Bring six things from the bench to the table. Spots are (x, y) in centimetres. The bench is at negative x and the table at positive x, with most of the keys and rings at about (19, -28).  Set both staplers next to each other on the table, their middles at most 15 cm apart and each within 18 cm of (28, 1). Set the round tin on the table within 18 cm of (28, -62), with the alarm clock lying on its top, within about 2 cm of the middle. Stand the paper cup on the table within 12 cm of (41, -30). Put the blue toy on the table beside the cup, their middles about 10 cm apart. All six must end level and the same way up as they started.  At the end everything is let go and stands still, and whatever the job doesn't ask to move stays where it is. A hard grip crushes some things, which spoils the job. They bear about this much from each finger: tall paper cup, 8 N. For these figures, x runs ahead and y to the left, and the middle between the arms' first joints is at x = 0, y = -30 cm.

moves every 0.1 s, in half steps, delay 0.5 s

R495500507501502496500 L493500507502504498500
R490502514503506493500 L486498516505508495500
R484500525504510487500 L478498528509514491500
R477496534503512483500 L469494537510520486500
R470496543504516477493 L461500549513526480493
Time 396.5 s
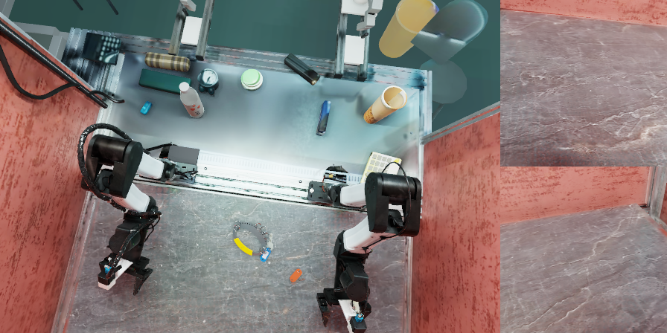C578 R402711203470523407405504532093 L567715174497535406400495501093

R469504547506518473493 L458508557517528477493
R470512553509520470486 L456514566520532475486
R471518557511522468486 L456518570522534472486
R471520563513524466486 L455522574524538470486
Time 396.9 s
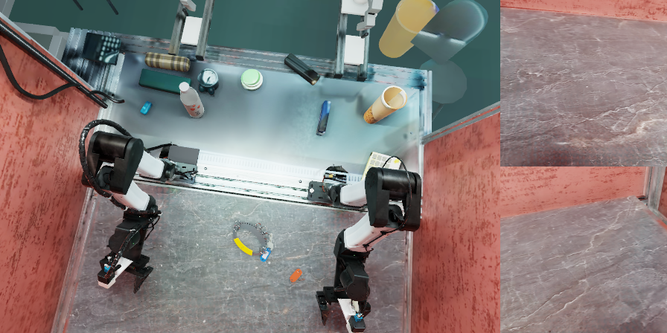C578 R400712205468526409407507535093 L565714176494537407400497505093

R470522567512526464486 L456526580526540470486
R471526571512528462486 L457528584525542468488
R473528573514530459487 L457526586525544468494
R476530577514530459493 L457522588523546468500
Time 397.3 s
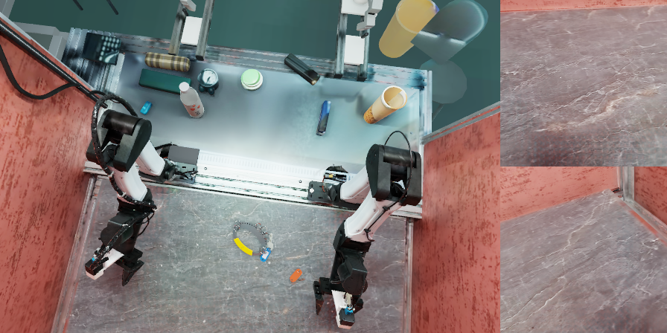C578 R395710212462531413412517545075 L558711184484542411402506520075

R478524576512532460500 L459516587524546470500
R478516576510534460500 L461506587520548473500
R479510574508534460500 L461502587518548473500
R479502574506536463500 L466504590518550473500
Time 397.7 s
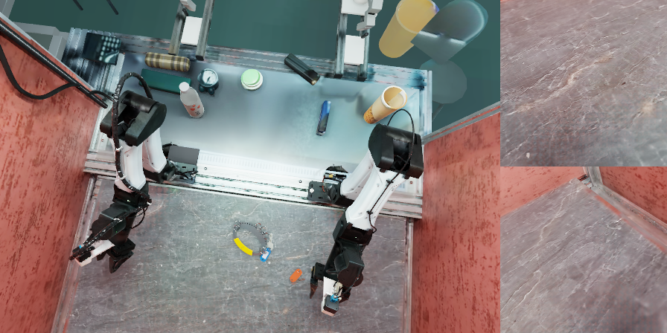C578 R389710222455540420423529557055 L551712195473552419410516540060

R482500576506538463500 L466504594518550475500
R486500579506538463500 L473502595519550477500
R488500581504540463500 L473500595519550479500
R493502584505540465500 L477498597519552479500
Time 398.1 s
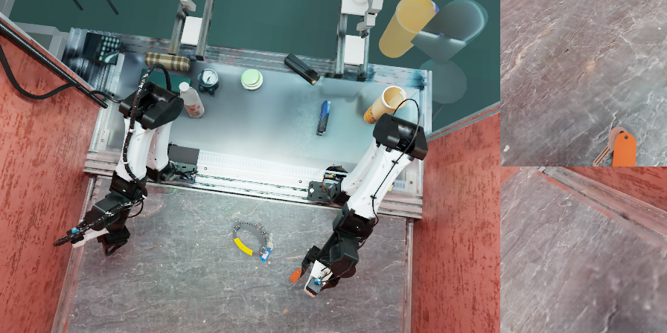C578 R384713235450552431441538571053 L544712208463562431424522561060

R497502583505540465500 L477498599517552481500
R499500583505540467500 L481496600518552483500
R501498581503542467500 L483496600518552483500
R505496580503542469500 L485492598518552485500
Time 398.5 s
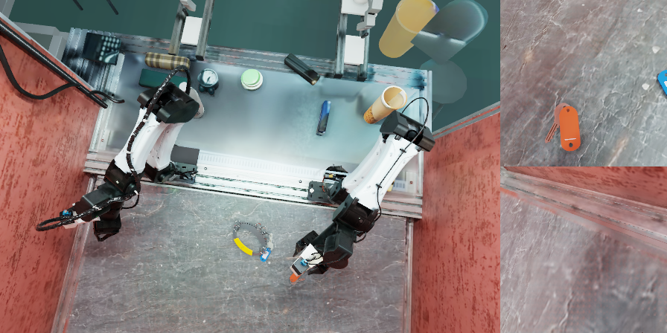C578 R380713247446562443465545582053 L538712221454571447444523580060

R507496582503542469500 L487492597516552487500
R509496582504542471500 L489492599518552487500
R509498582504544471500 L492492601519552489500
R512498579502542473500 L493488598519552491500
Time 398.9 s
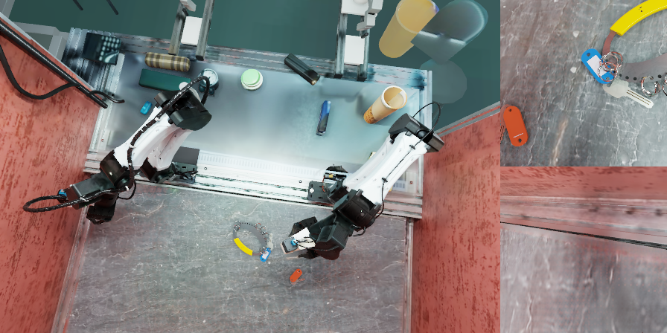C578 R377714260445572458493546588053 L534711235448578465469521593060

R512496579502542473500 L497490596519552491500
R514498577502542473500 L501492597519552491500
R516498574502542473500 L501490597519552491500
R518498574500542476500 L505490596519552493500
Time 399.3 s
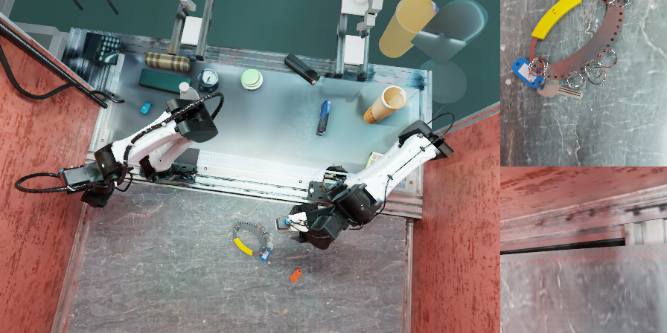C578 R376714274446580473521544587053 L531709249446583485496515599060

R520496576500544476500 L507488594521552495500
R522494575500544476500 L511490593521552495500
R524494573498544476500 L515488593522552497500
R526494573499544478500 L519488592522552499500
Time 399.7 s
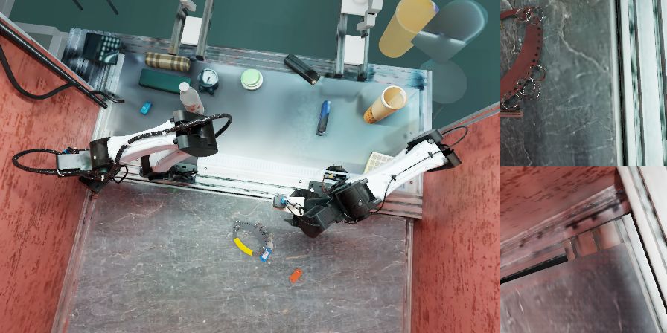C578 R376714287451586487547539579053 L529708263447585506523508597060

R530496572499544478500 L522486590520552499500
R532494572499544478500 L526486589522554501500
R532494576499544478500 L528488589522554501500
R534494576499546480500 L532488586523552503500
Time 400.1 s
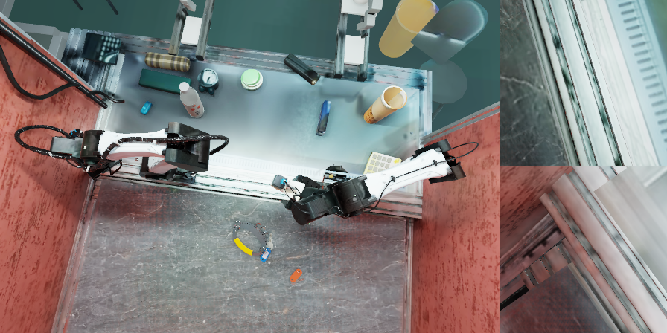C578 R378715300460591498570532564053 L529707276453584526548500588060

R536494575499546480500 L536490585525552502500
R538494573497546480500 L541492583525552502500
R540494575497546480500 L543496580525552502500
R542494572497546480500 L546500576527552502500
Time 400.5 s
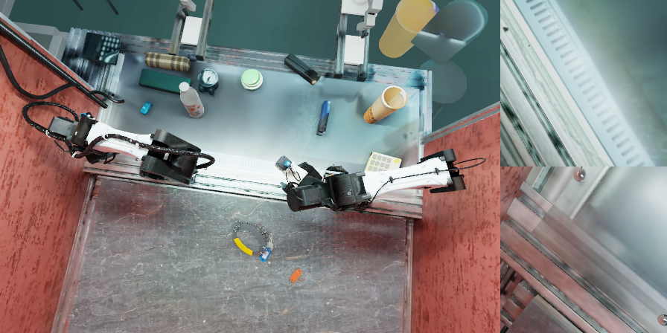C578 R381716313470595505587525543053 L532706289462581544569494572060

R543496570495546481500 L548500573527552502500
R545496568495546481500 L549498569527552504500
R547496566495544481500 L551496569529552506500
R548496561495544483500 L553496565530552507500
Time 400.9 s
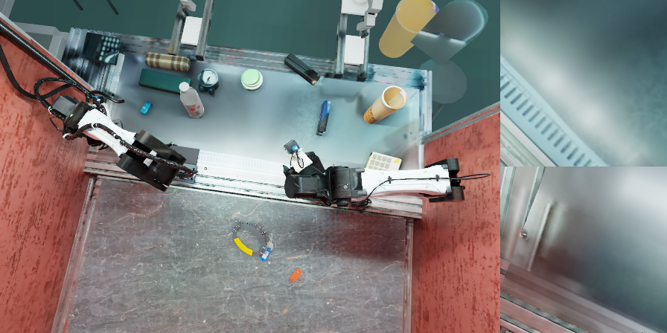C578 R385716326480597510597518518053 L536704300473576559586491551060

R548498559493542483500 L554494562530552507500
R547498555494540485500 L553492556530550507500
R542498546494534485500 L548492549529544506500
R535496531496526486500 L540492536525536502500
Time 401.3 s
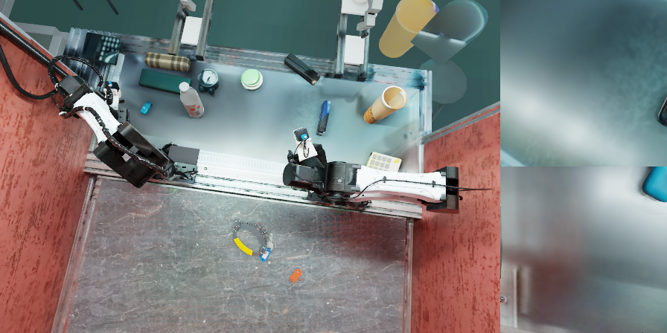C578 R389717338489599511599512493053 L542705310488569572596490526060

R532494523496522488500 L535492531523530503500
R531494517496518488500 L535492527520528501500
R529496518496518488500 L534494523518524501500
R526496512494514489500 L531494519516522498500
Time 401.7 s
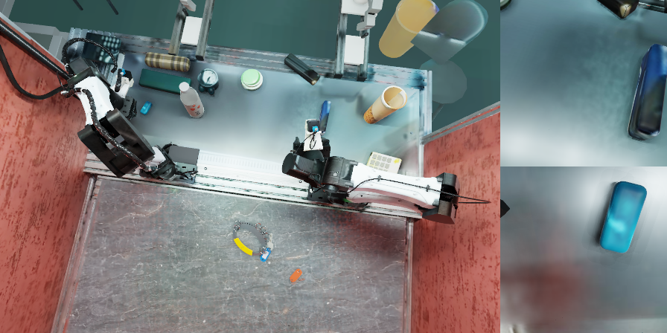C578 R395717349496599511596507472053 L549705318503560580600494502060

R523496506494512491500 L527496514514516496500
R523494504494510491500 L527496514512516496500
R523494504496510490500 L528496514512516496500
R524494508496512490500 L530496513512518496500
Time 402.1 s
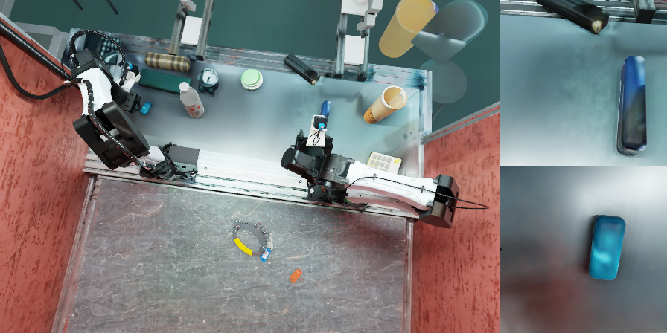C578 R397718353499599511593505463053 L552704322511555583599498489060

R523496506494510491500 L528498512511516494500
R521494503494508491500 L523500506509512493500
R518494497494506491500 L521500505509510493500
R517494493496504490500 L519498503507508493500
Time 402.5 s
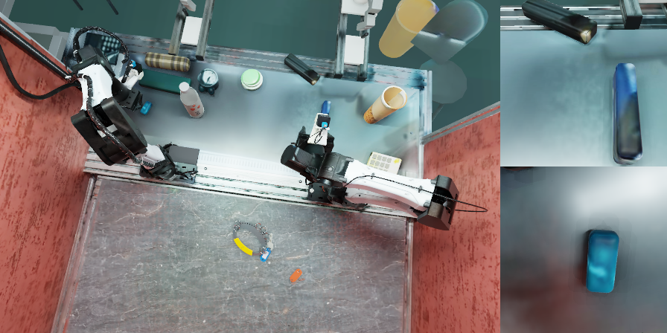C578 R398718356500599511591505459053 L553704324515552584598501483060

R517494491494504491500 L518500501507506491500
R517494491494502491500 L518500501505506491500
R513494492495502493500 L516500501505506491500
R511498492497502494500 L512500500503504493500
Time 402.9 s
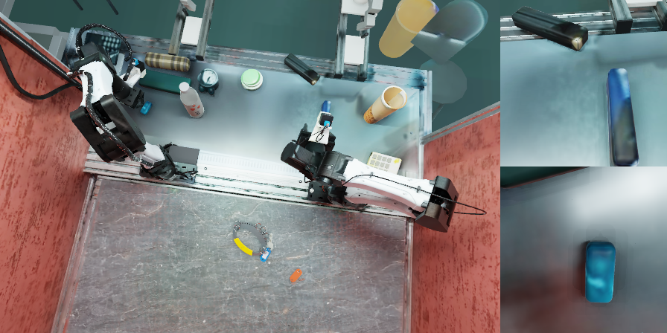C578 R399718358501599510589504456053 L554704325517550585598502479060

R507500495 L510500498
R504500497 L508500499
L504500499
hold
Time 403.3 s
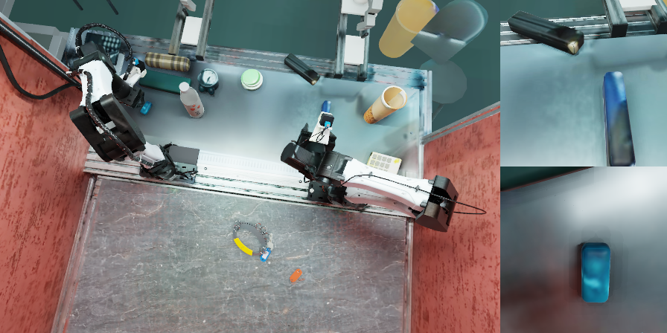C578 R400717357503599510589502455053 L556703326520548585597501477060

hold
hold
R499512504 L508514501486500500500
R501526506 L517530503474500500500
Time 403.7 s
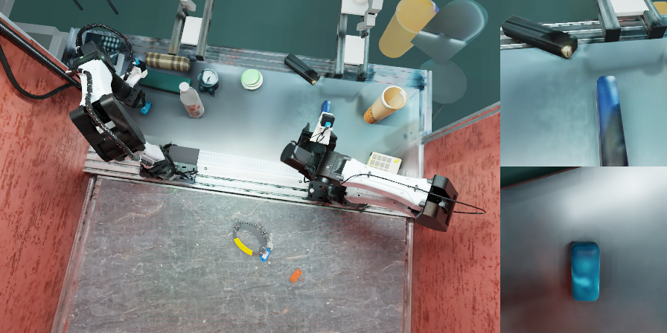C578 R401717356505600508589499454053 L557703326522547586597500475060

R501544508 L522548509462500500500
R503558506 L514560510456496501500
R503568506500500502500 L506570515454492503500
R500570510 L501574520455488507500
R498564512 L498578527457486509500
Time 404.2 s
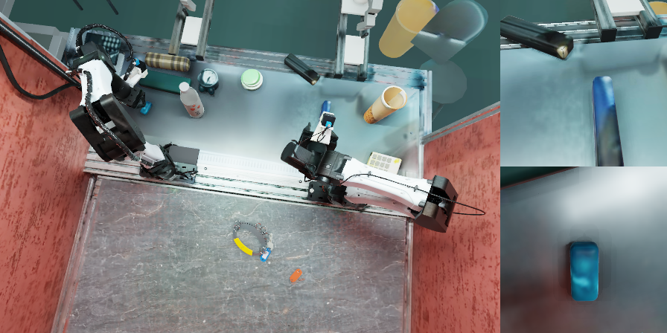C578 R401718357505600509589499454053 L560704326526549583596497472060

R494554513 L493576532463484510500
R494544511505496503500 L484568543476482512500
R493538509505496503500 L479562550488482514500
R497532505 L476552552498484514500
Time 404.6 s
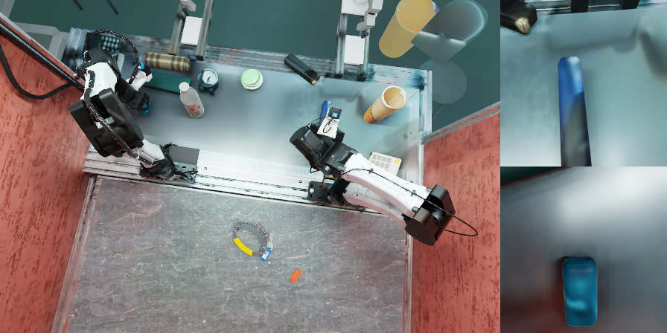C578 R403727357506600507588498452053 L568713329533564569593488466060

R498528500 L478544550504484515500
R498520498 L475532546506486515500
R499516496 L475518546508488515500
R499512496 L470504541510488515500
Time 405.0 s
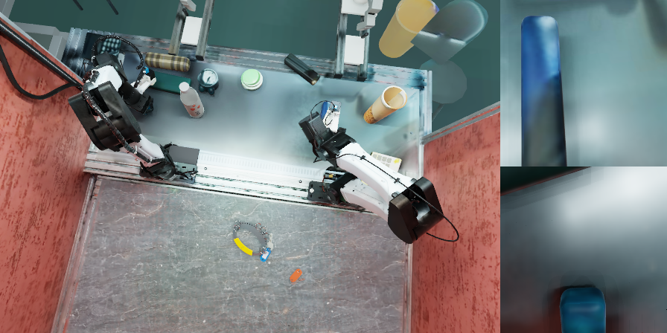C578 R403733359506600508588499452053 L572725332535575556593481468060

R501512494 L472498531508488513500
R501512492 L473496522508490513500
R501512492 L476498516506492511500
R501510494498496500493 L476500514504492512493
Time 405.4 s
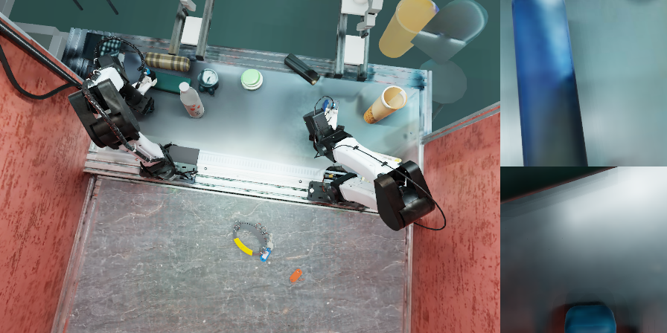C578 R402735360505599509588500452053 L573732336533577555594481471060

R499506496498498500493 L478498514504492510493
R498502498498498502486 L481498511503494508486
R498500498498500502486 L487498508501496506486
R498500498498500502486 L491500506501498504486
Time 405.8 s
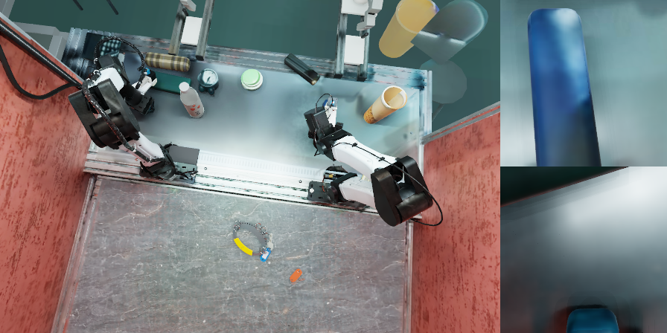C578 R403736359505599509588500452053 L573732338531576557594483472060

R498500498498500502486 L494500503500498502486
R498500498500500500486 L496498503502500502486
R500500498500500500486 L498496502502500500486
R500500498500500500487 L500498502500500500486
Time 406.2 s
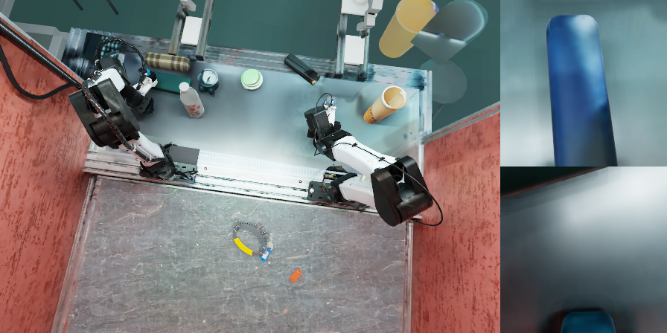C578 R403737359505599509588500453035 L571732340527576559596486474042

R500500498500502500493 L502498502500502500493
R500500498500500500493 L500498502500500500493
R500486498500500500493 L498484498500500500493
R500472498 L497470494
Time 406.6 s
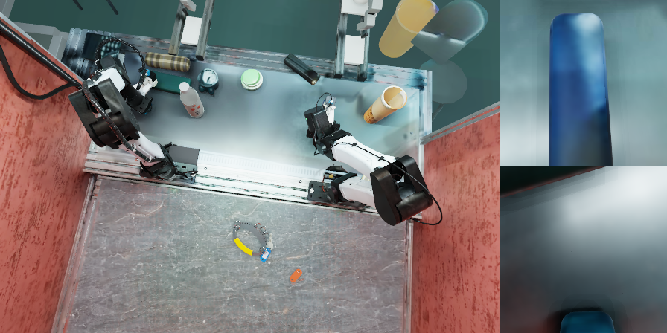C578 R403737359505600509588500453023 L570733340525577559596487475028

R500446498 L496446490
R500422498 L494426489
R497426505 L494442489
R497448505 L500470488
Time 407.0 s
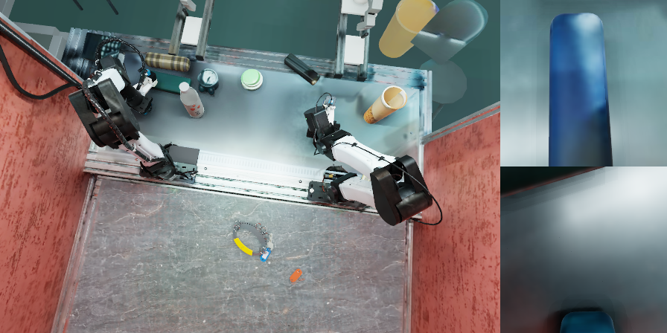C578 R403737359505600509588500453023 L570733340525577559596487475028

R499474496 L508496485495504495490
R500482498 L508500489495504497490
R498482502 L505494495
R497482505 L504494497
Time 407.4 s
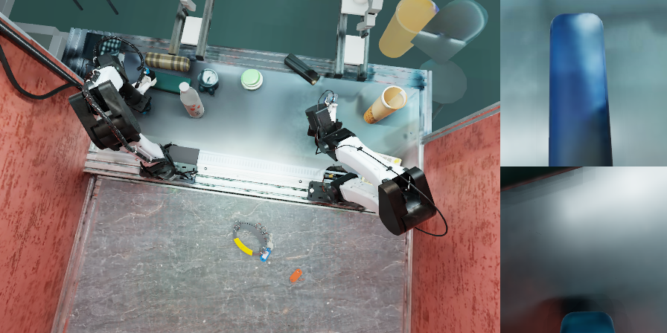C578 R402730359505600509588500453023 L568723340523576561597490476028

R495484507 L502492500
R495486507 L501490504
R497490505 L501490506
R498496502 L503492504
